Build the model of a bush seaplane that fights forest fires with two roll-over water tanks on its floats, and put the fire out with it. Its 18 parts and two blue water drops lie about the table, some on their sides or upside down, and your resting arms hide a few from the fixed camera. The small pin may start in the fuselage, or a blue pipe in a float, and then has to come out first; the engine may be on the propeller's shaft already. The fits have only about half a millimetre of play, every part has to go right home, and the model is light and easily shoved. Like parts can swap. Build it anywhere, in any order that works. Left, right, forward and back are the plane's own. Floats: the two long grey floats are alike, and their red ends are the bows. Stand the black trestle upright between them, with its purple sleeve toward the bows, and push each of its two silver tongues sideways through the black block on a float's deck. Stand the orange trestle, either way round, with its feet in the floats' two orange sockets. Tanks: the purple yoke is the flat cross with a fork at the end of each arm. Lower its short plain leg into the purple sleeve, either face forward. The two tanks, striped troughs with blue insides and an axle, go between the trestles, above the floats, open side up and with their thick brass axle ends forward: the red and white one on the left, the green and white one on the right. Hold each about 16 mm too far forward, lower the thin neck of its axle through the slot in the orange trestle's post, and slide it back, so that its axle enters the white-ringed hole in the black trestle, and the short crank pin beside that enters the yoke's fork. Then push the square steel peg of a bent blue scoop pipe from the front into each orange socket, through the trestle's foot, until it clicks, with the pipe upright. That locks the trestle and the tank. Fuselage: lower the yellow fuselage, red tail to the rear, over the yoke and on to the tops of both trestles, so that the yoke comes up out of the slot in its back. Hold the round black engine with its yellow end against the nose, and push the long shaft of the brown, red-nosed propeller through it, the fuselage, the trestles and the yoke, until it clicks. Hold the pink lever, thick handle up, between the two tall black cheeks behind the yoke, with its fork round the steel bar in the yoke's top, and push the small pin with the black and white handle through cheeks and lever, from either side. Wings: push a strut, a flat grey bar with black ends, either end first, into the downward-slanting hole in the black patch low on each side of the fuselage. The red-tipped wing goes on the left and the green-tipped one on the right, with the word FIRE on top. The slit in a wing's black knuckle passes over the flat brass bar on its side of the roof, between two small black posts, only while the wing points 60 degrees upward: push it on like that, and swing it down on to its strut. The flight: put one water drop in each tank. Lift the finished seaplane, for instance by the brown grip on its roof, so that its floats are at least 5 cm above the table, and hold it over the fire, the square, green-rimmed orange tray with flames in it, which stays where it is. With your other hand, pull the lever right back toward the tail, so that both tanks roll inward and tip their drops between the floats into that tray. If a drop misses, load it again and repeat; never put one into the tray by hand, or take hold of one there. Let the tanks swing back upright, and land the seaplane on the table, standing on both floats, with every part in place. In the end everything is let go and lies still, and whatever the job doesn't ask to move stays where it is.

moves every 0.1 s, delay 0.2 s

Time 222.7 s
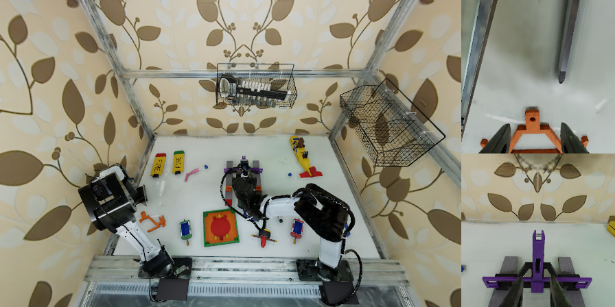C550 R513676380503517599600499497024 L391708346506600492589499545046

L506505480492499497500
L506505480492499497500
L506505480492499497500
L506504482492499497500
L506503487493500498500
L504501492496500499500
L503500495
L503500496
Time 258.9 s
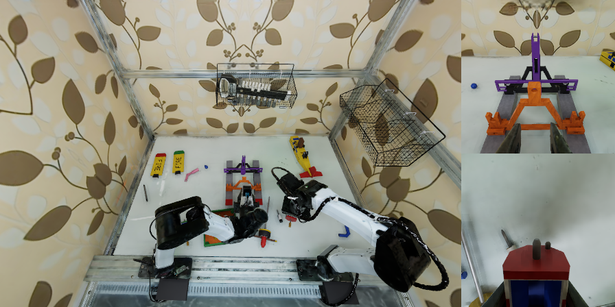C550 R562696337508598516594498467044 L513685356501516599600500499026

R476483529497490501490
R475485529496490501490
R475486529496490502490
R474488530496490502490
R474490531497490502490
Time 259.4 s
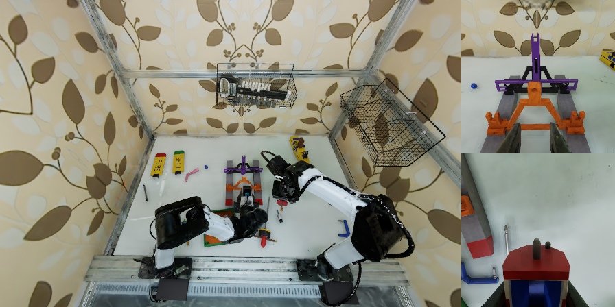C550 R553689351506598517597498476044 L513685356501516599600500499026

R474492530497489501490
R474495530496489501490
R474496531496489501490
R474498531496489502490
R476502529497490502490
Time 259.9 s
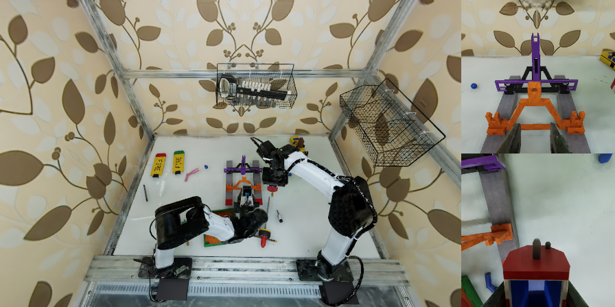C550 R544687365504598517599498485044 L513685356501516599600500499026

R478504524497491502490
R480506520497492502490
R483505516497493502490
R486507511498494502490
R489508508498495502490
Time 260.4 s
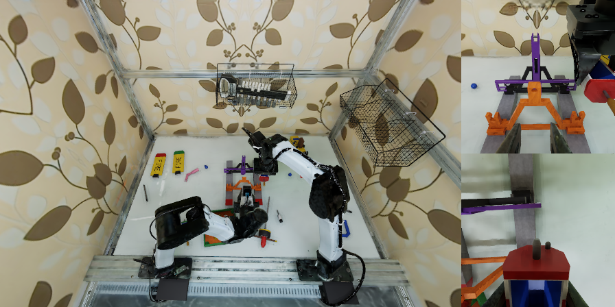C550 R536688379502599517600499494044 L513685356501516599600500499026

R490509506498496502490
R489508507499496503490
R489507507499496503490
R489505506499497503490
R490506505500497503490
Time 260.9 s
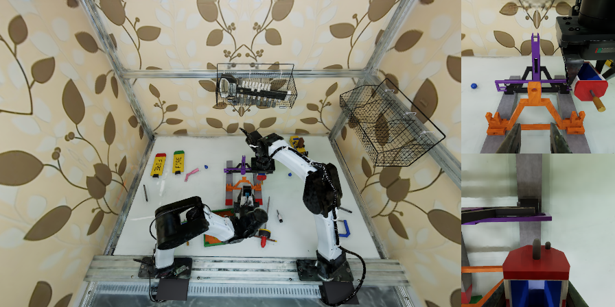C550 R534691380503599515600498496044 L513685356501516599600500499026

R492507503499498503490
R493508501499498503490
R494508500498498503490
R494508499498498502490
R494507499498498502490
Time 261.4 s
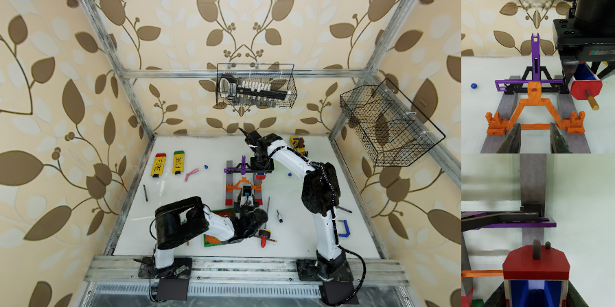C550 R533692382502599516600499497044 L513685356501516599600500499026

R494507499498498502490
R494507499498498502490
R494507499498498502490
R494507499498498502490
R495506499498498502490
R496504499
R498502499
R499501499
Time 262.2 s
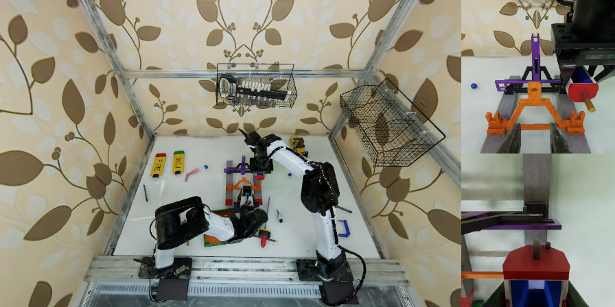C550 R532693382500599515600500498044 L513685356501516599600500499026

hold
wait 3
R498503498
R496505498501501500490
R496507497
R497507498
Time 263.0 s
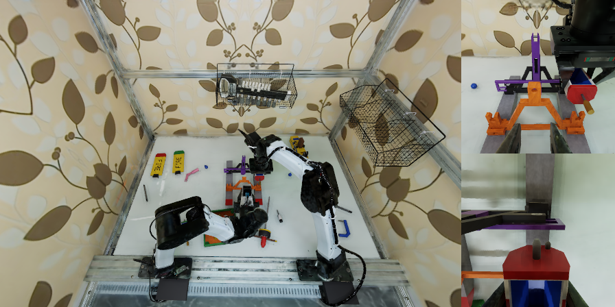C550 R532695382500599514600500499044 L513685356501516599600500499026

R496505499
R495503500
R495502500502502500490
R496502499
R497500499
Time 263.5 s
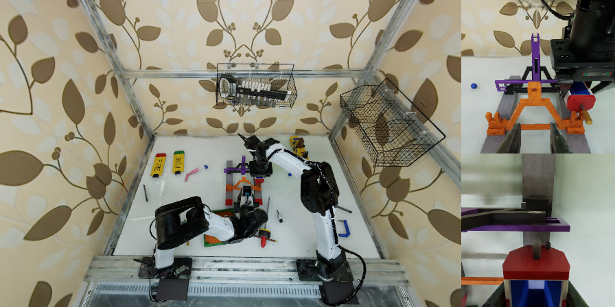C550 R532699381500599514600500499044 L513685356501516599600500499026

R498500499
R498498500
R498497500
R498497500
R499497499
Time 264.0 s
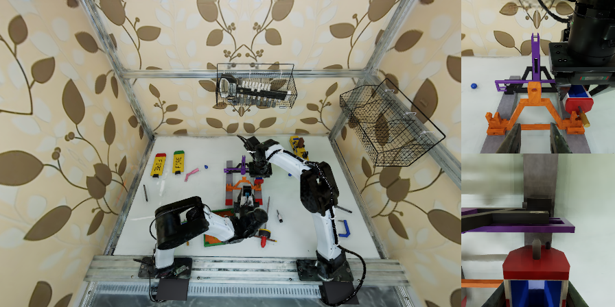C550 R532700380500599514600500499044 L513685356501516599600500499026

R499497499
R499497499
R498496500
R498496500
R498496500
R498495500
R498496500
R498495500
R498496500
R498496500
R498496500
R498496500
R498495500
R499496500
R500496501
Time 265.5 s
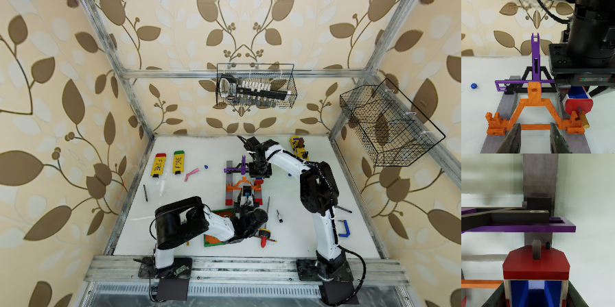C550 R532700380500599514600500498044 L513685356501516599600500499026

R501496501
R500496501
R500497502
R500498502
R500501502
R500504502
R500507502
R500508501
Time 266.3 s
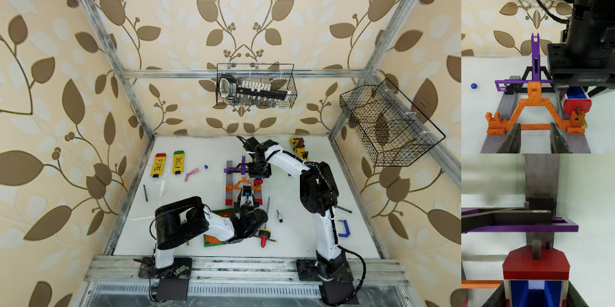C550 R531700380500599514600500498044 L513685356501516599600500499026

R500509502
R501510501
R501510501
R501509500500500500490
R500506502
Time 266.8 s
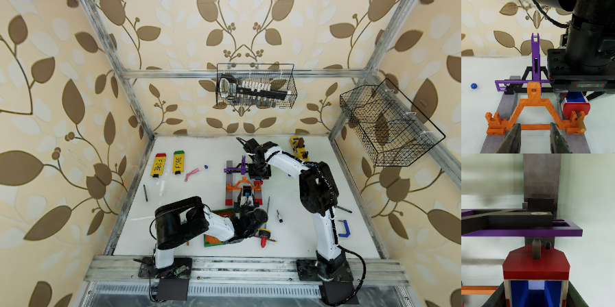C550 R532703380500599514600500498044 L513685356501516599600500499026

R500504501
R500503501
R500503501
R500503501
R500503501
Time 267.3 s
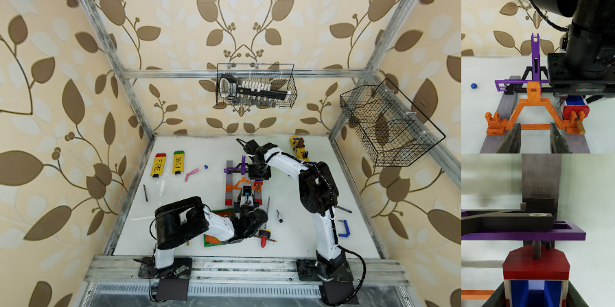C550 R531704380500599515600500498044 L513685356501516599600500499026

R500503500
R500503500
R500502500
R501502500
R500502500
R500502500
R501502500
R500503500
R500503500499501499490
R500503500
R500503500
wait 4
R501500501
R502499502
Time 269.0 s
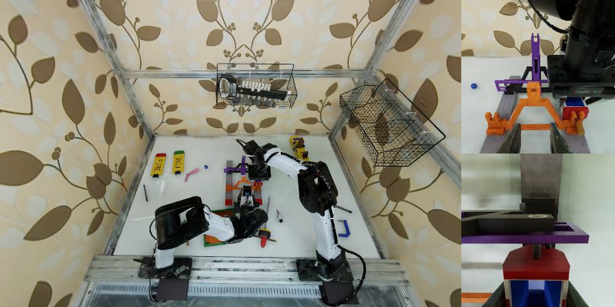C550 R531705380500599514600500497044 L513685356501516599600500499026

R503499503
R503498505
R503498506
R502498506
R502498504
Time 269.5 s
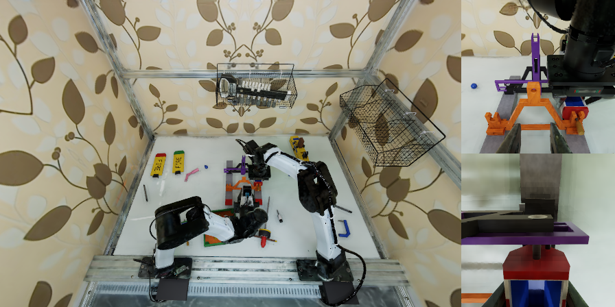C550 R531705381501599514600500497044 L513685356501516599600500499026

R503498503
R503498503
R503498503
R503498503
R502498502
R502498502
R502498502
R502498502
R502498502
R502498501
R502498500
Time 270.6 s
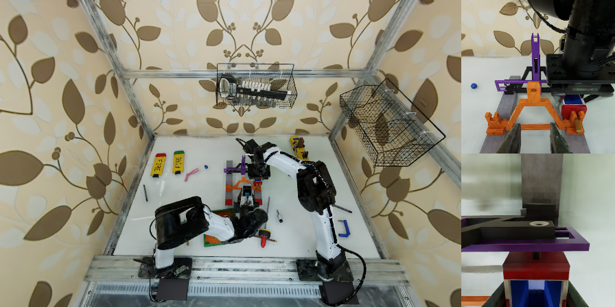C550 R531705381501599514600500497044 L513685356501516599600500499026

hold
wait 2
R501499501
R501499502
R500499504
R499499505
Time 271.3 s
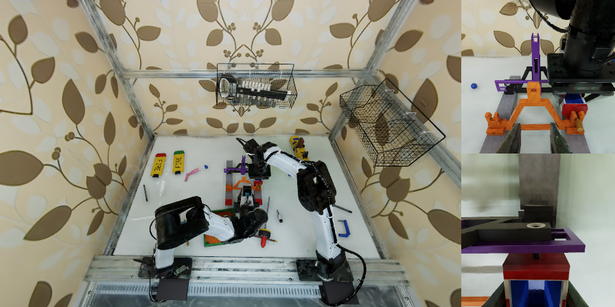C550 R532705382501599514600500496044 L513685356501516599600500499026

R499500504
R499500503
R499499502
R499499502
R499499502
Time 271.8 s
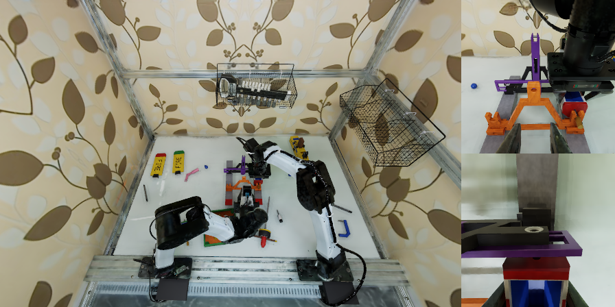C550 R532704383501599514600499497044 L513685356501516599600500499026

R499499502
R499499502
R499499502
R499499502
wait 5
R498500501
R497499501
R497499502
R498499500
hold
R500500498
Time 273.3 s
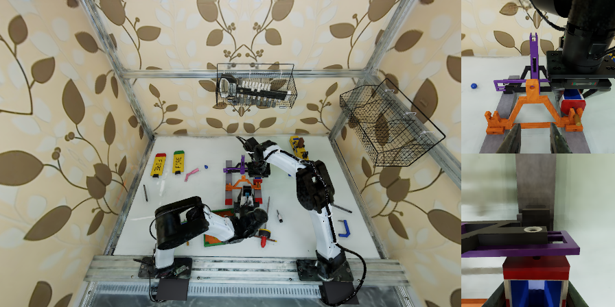C550 R531704384501599515600500497044 L513685356501516599600500499026

hold
hold
R500500498
R499500498
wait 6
R499500499499499500490
R497500499498498499490
R495500500498497500490
R493500502498497500490
R495501500
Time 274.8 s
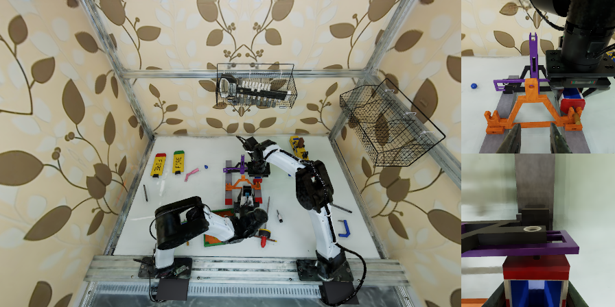C550 R531704384501599514600499497044 L513685356501516599600500499026

R495501499
R496501497
R496501497
R496501497
R496500497
R496500497
R497500497
R496501497
R496501497
R496501497
R497501497
R497501497
R497501497
R497501497
R497501497
R497501497
R497501497
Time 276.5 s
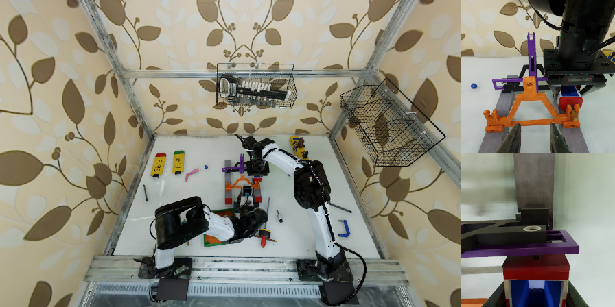C550 R530704385501599513600499498044 L513685356501516599600500499026

R498501497
R499501498
hold
hold
hold
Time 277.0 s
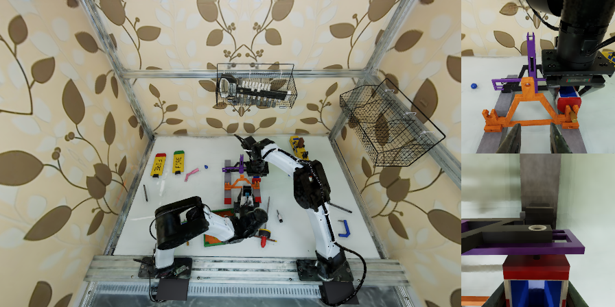C550 R529704385501599513600499500044 L513685356501516599600500499026

R501501500
R501501502
R500501503500501500490
R500501505
R500500505
R501499505
R501499505
R501499505
R500499505
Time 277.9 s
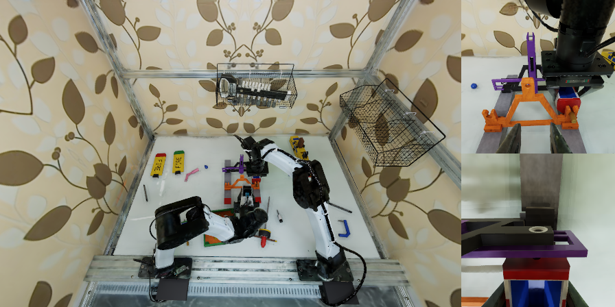C550 R529704385501599512600499500044 L513685356501516599600500499026

R500499505
R501499505
R501498505
R501499505
R500498505
R500499505
R501499505
R501499505
R499499503
R498499501
R498499498
R498500495500500500490
R499500493
R500499493
R501498492
R501498493
R501499493
R501499494
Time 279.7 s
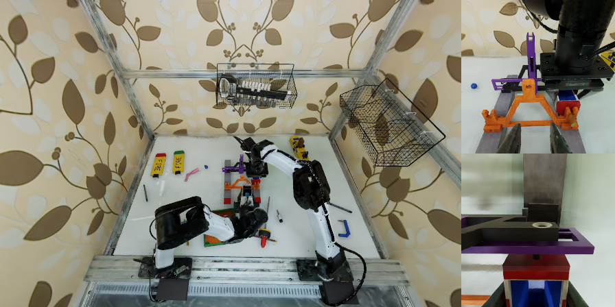C550 R529705383500599512600499501044 L513685356501516599600500499026

R501499494
R502499494
R501499494
R502499494
R501499494
R501499494
R501499494
R502499494
R501499494
R502499494
R502499495
R502499495
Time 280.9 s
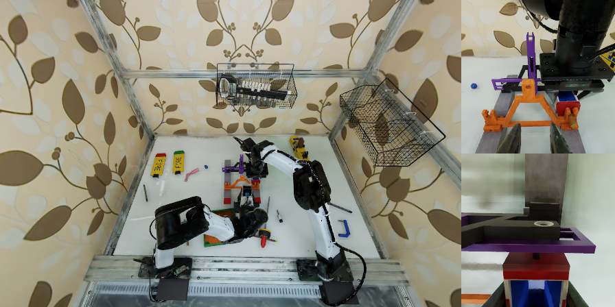C550 R529705383500599512600500501044 L513685356501516599600500499026

R502499495
R502499495
R502499495
R502499496
R501499497
R501499498
R501499499
hold
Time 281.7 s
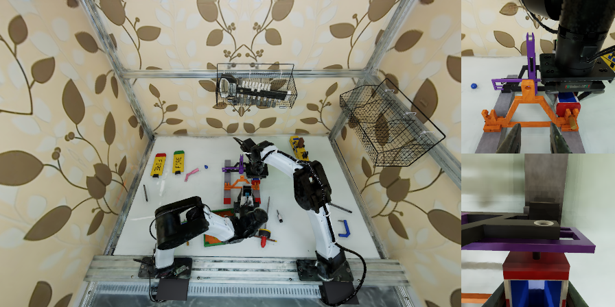C550 R529705382500599512600500501044 L513685356501516599600500499026

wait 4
R502498500500501500490
R503498502501502501490
R504497502501503501490
R505497503501503501490
R504497505502503501490
R504497505
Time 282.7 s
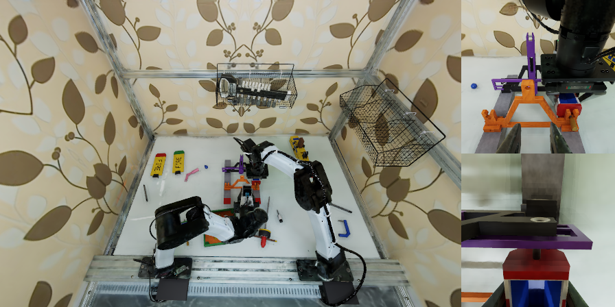C550 R529705382500599512600500499044 L513685356501516599600500499026

R504497506
R503497506
R503497506
R503497506
R503497506
R503497506
R503497506
R502497505
R502497504
R502497504
R502497504
R501497504
R501497503
R501497503
R500497503
R500497503
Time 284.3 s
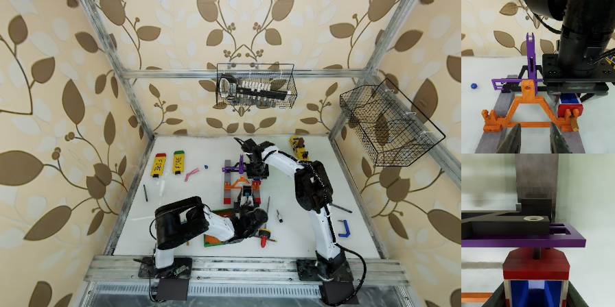C550 R530705382500599512600500497044 L513685356501516599600500499026

R500497503
R501497503
R500497503
R500497503
R500497503
R500497503
R500497503
R500497503
R500497503
R500497503
R500497503
R500497502
R499498502
R499498502
R499498502
R499499502
R499498502
R499498502
R499498502
R499498502
R497498501
R496498501
R495498500501498500490
R495498500
R496498501
R496498501
R496498501
R496499500
R497499500
R497500499
R497500499
R497500499
R497500499
R497500499
R497500499
R497500499
R497500499
R497500499
R497500499
R498500499
hold
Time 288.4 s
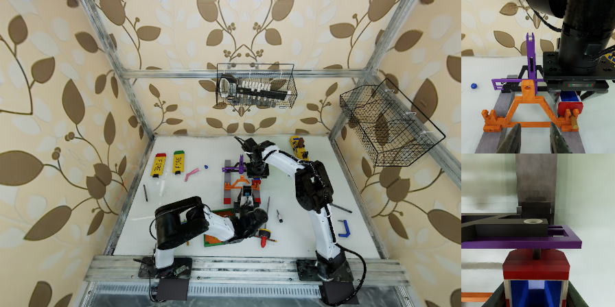C550 R530704382500599513600500497044 L513685356501516599600500499026

hold
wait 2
R501500503
R502500505
R503500508
R504502509
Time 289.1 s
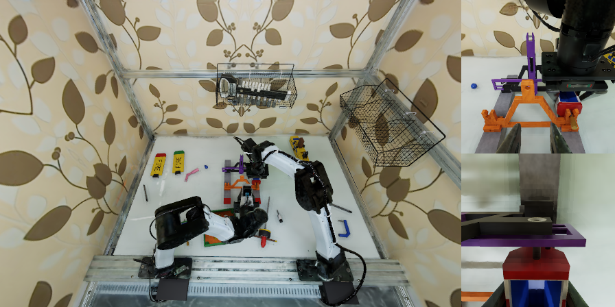C550 R529704382500599513600500498044 L513685356501516599600500499026

R504504506
R504507504
R505510502
R504511501
R504511501498501498490
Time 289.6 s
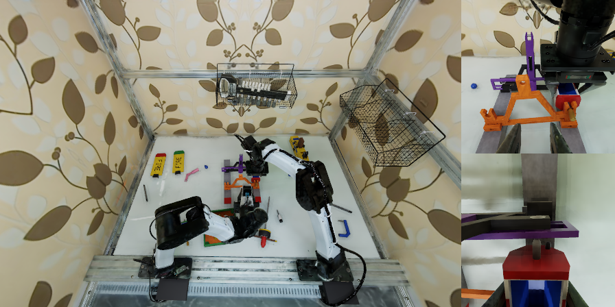C550 R528701384499599515600501499044 L513685356501516599600500499026

R504511501498501498490
R504511501497501498490
R505511501497501498490
R504511501498501499490
R504513500497501499490
R504514500497501499490
R504514500497501499490
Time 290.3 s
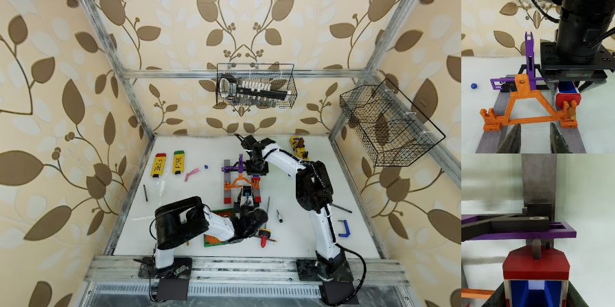C550 R529701385499599516600501498044 L513685356501516599600500499026

R504514500497501499490
R504514500497501499490
R504514500497501499490
R504513500497501499490
R502513499497500499490
R502512498
R502512498497500499490
R502512498497500499490
R502512498497500499490
R502512498497500499490
R502512498497500499490
R502512498497500499490
R502511498
R502511498497500499490
R502511497497500499490
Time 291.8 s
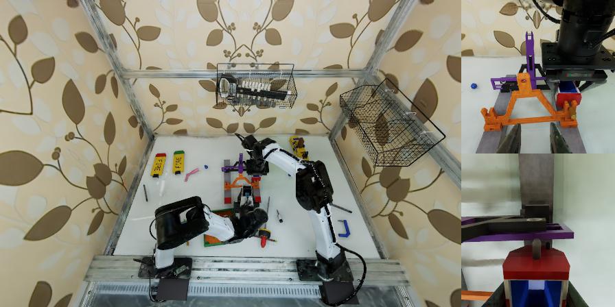C550 R529701385499599516600501498044 L513685356501516599600500499026

R502511497497500499490
R502511497497500499490
R501511498496499498490
R502511498494498497490
R501511500494498497490
R500512499494497497490
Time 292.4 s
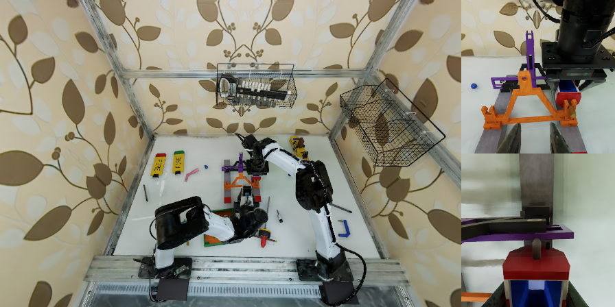C550 R529701386499599516600501498044 L513685356501516599600500499026

R500512495494497498490
R500512494495498498490
R500512493495498499490
R500512493495498499490
R500512493495499499490
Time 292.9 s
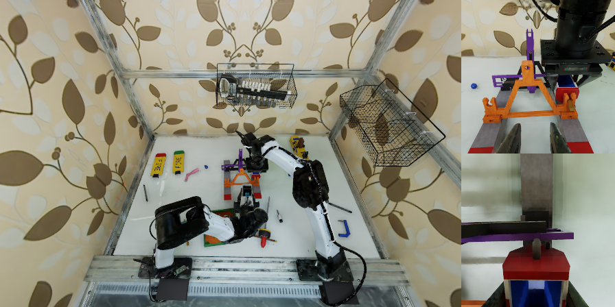C550 R529701388500599515600500499044 L513685356501516599600500499026

R500512493495499499490
R500512493495499499490
R500512493495499499490
R500512493496499499490
R500512493496499499490
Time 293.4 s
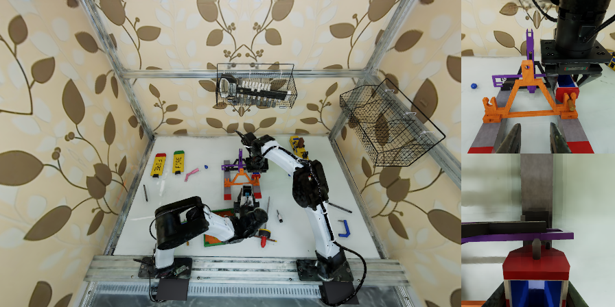C550 R529701388500599515600500500044 L513685356501516599600500499026

R500512493496499499490
R500512493496499499490
R500512493496499499490
R500512493496499499490
R500512493495499499490
R500512493496499499490
R500512493496499499490
R500512493496499499490
R500512493496499499490
R500512493496499499490
R500512493496499499490
R500512493496499499490
R500512493496499499490
R500512493496499499490
R500512493496499499490
R500512493496499499490
R500512493496499499490
R500512493496499499490
R501512492493498498490
R502512490490498498490
R502510492487497498490
R501510494484497498490
R501510492486497499490
R500511492489498499490
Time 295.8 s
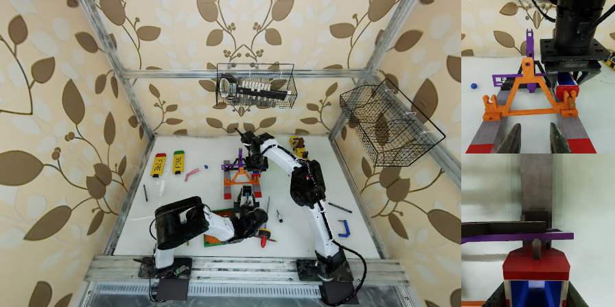C550 R529700390501600510600499501044 L513685356501516599600500499026

R500512492492499500490
R499511495493499500490
R499512493493499500490
R499512493494499499490
R499512492494499499490
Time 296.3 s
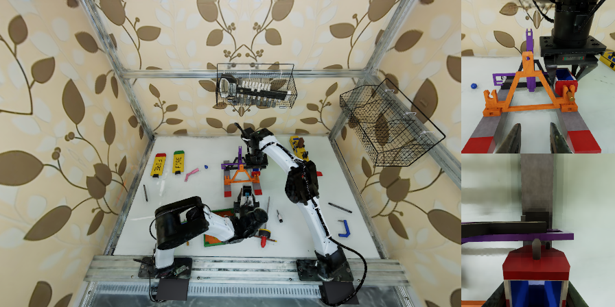C550 R529700391500600505600499502044 L513685356501516599600500499026

R499512492495499499490
R499512492495499499490
R499513492495499499490
R499512492495499499490
R499512492495499499490
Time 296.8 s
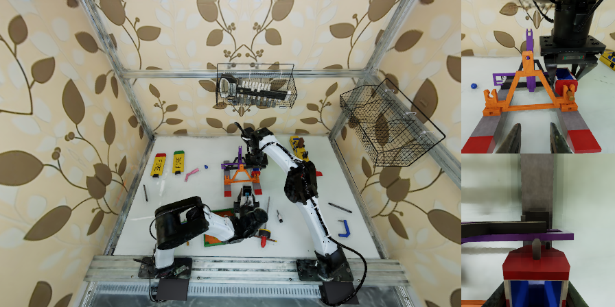C550 R529699391501600505600499502044 L513685356501516599600500499026

R499513492495499499490
R499512492495499499490
R499512492495499499490
R499512492495499499490
R499513492495499499490
R499512492495499499490
R499512492495499499490
R499512492495499499490
R499512492495499499490
R499512492495499499490
R499512492495499499490
R499512492495499499490
R499512492495499499490
R499512492495499499490
R499512492495499499490
R499512492495499499490
R499512492495499499490
R499512492495499499490
R499512492495499499490
R498512493496499500490
R496512494498499500490
R496511494500499500490
R495510495502499500490
R496509496503499500490
R497508496503500500490
R497507497504500500490
R497506498505500500490
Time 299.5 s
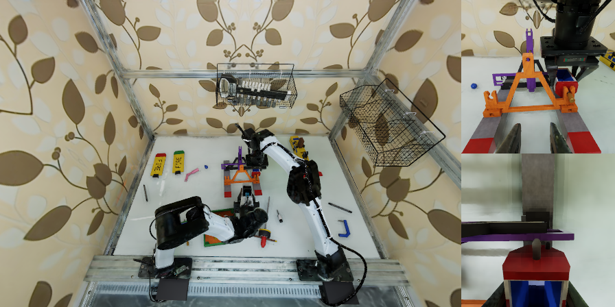C550 R529700391499600508600501502044 L513685356501516599600500499026

R497505498505500500490
R497504499506500500490
R496504498506501500490
R496504498507501500490
R496504498507501500490
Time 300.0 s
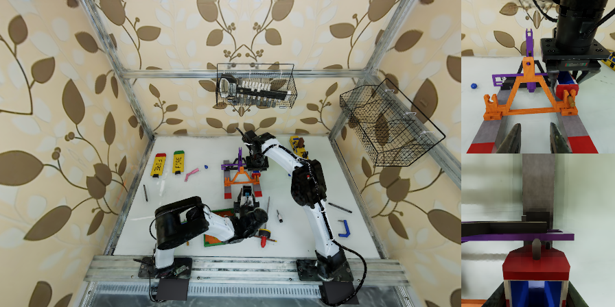C550 R529700390498599513600501503044 L513685356501516599600500499026

R496503498508501500490
R496503498508501501490
R496503498507501501490
R496502498507501501490
R496502498507501501490
